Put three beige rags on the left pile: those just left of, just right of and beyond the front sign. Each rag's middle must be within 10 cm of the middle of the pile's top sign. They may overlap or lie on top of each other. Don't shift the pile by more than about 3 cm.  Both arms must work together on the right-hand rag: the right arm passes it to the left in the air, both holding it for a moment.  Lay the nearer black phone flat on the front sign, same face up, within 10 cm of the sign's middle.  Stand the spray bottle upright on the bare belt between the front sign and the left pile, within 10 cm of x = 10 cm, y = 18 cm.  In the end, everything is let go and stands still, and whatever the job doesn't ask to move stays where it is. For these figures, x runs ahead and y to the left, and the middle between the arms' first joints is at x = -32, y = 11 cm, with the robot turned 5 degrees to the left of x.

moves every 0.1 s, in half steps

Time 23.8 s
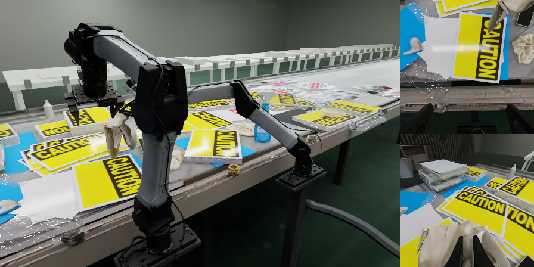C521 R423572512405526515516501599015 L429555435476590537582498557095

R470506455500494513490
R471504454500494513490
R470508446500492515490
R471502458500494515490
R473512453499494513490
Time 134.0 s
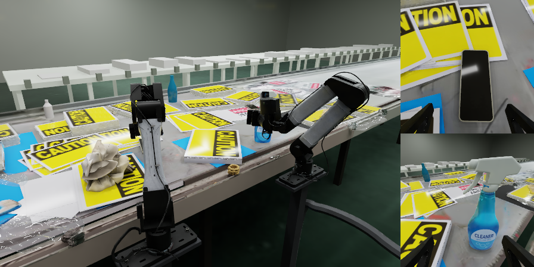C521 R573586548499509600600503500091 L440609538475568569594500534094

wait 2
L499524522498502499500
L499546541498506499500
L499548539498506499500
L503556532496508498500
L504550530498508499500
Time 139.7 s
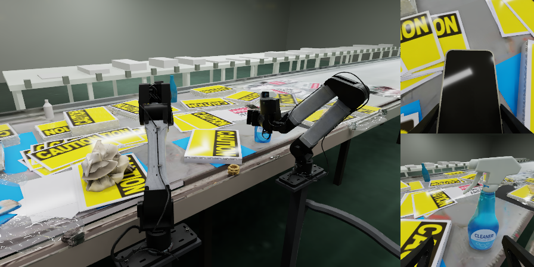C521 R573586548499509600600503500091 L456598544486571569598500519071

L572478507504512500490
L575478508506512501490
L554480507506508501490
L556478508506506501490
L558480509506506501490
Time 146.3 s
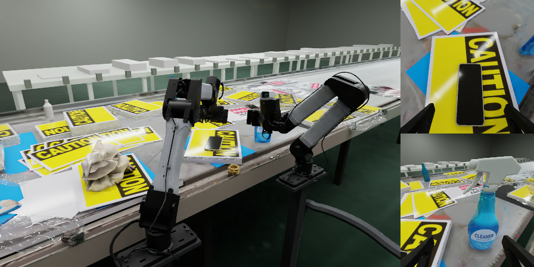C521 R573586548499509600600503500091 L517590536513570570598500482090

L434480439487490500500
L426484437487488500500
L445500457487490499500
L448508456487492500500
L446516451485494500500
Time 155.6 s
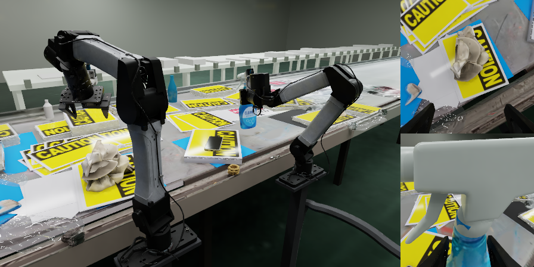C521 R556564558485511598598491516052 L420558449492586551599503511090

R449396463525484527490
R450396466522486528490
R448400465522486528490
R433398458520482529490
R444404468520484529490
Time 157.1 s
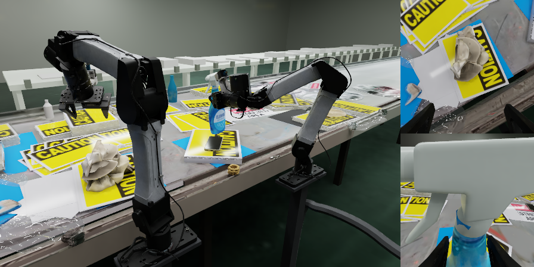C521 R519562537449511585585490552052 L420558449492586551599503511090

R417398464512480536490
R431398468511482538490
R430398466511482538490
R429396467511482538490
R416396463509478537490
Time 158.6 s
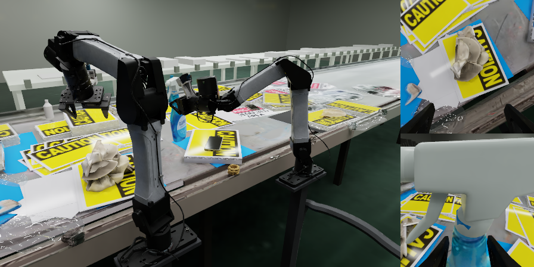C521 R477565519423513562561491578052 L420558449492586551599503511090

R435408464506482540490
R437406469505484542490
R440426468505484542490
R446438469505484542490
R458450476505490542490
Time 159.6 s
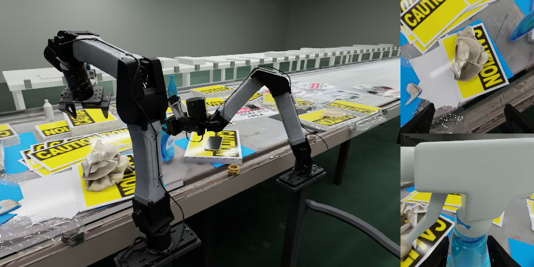C521 R465584514417514554553492584052 L420558449492586551599503511090

R493458492497498530490
R491462491496498529490
R491474491492498523490
R491492491490498517490
R493490492491498514540
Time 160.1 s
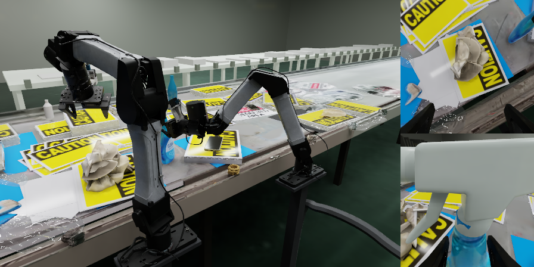C521 R465587514417514554554495584054 L420558449492586551599503511090

R493490492494498513540
R493490492497498512537
R493496492498498508506
R493498492497498505500
R493502490
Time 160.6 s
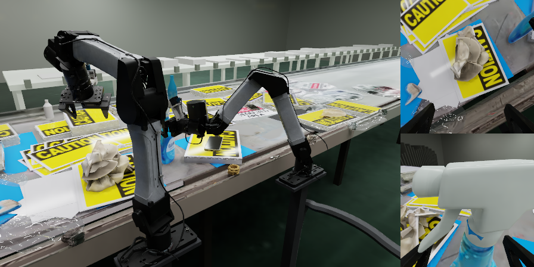C521 R465585514417511554554498584094 L420558449492586551599503511090

R493504490
R493504490
R518502475
R543502458
R557502453
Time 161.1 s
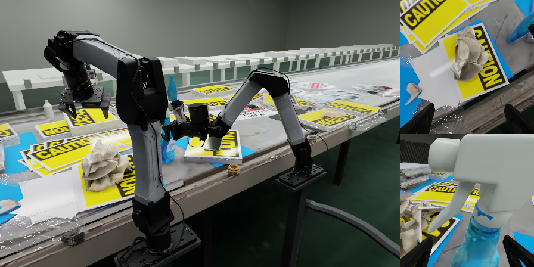C521 R468590510416514552553497585094 L420558449492586551599503511090

R567478454499500506500
R566454462500502513500
R566454467500504515500
R545462479499504513500
R538472484499504511500
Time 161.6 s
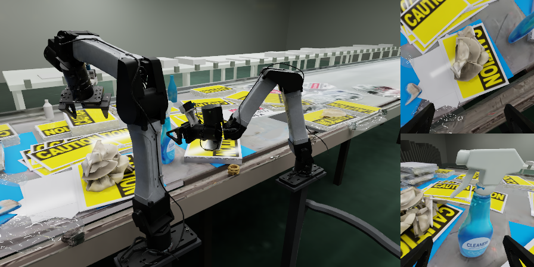C521 R479588502415513551551498586094 L420558449492586551599503511090

R534478487498506508500
R538482484499504506500
R534476485499504506500
R529476489498504508500
R528478493498504508500
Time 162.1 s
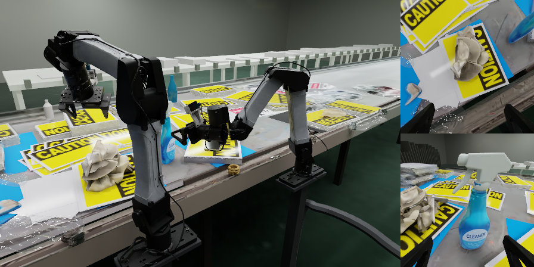C521 R484587499415512552552498585094 L420558449492586551599503511090

R526482492499504506500
R525484494499502506500
R524482491499502506500
R520482494499502506500
R513482495499502506500
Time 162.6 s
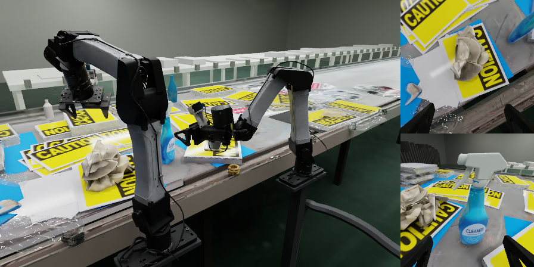C521 R487587497415512552552498585094 L420558449492586551599503511090

R509482500499502506500
R508484502499502506500
R508484502499502506500
R508484502499502506500
R508486502
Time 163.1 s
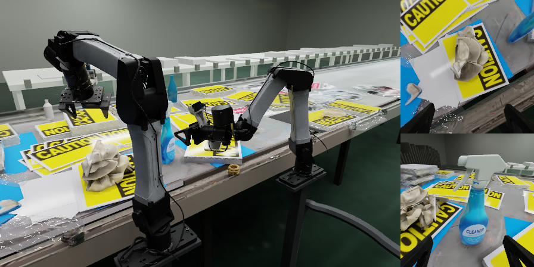C521 R487586497415512552552498585094 L420558449492586551599503511090

R508486502
R508486502
R506488501
R506488501
R506490501
R506490501
R506490501
R504490500
R504490500
R504490500
R504490500
R504490500
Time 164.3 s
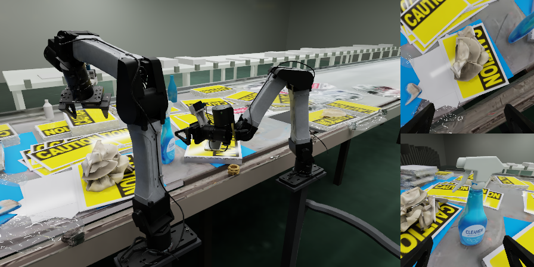C521 R488586498416511553553499585094 L420558449492586551599503511090

R504490500
R504492500
R503496499
hold
hold
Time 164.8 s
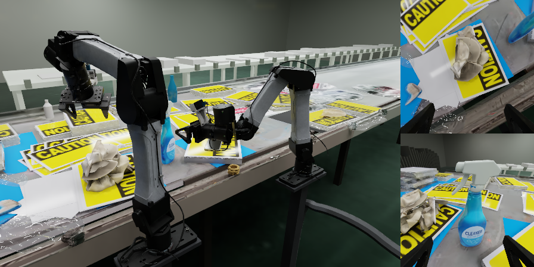C521 R488584498416510553553500585094 L420558449492586551599503511090

hold
hold
hold
hold
hold
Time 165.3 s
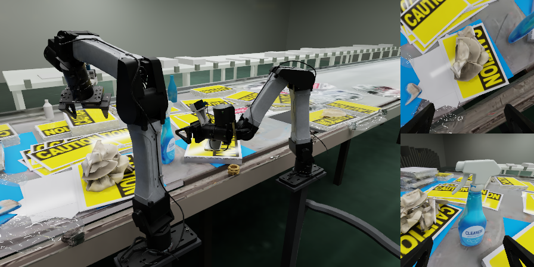C521 R488585498416510553553500585094 L420558449492586551599503511090

hold
hold
hold
hold
hold
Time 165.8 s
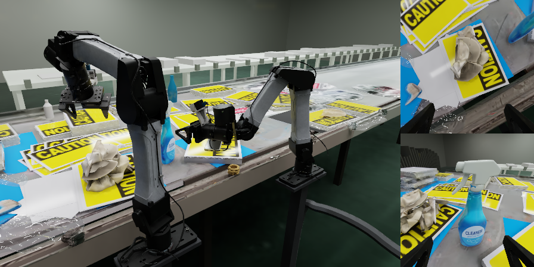C521 R488584498416510553553500585094 L420558449492586551599503511090

done
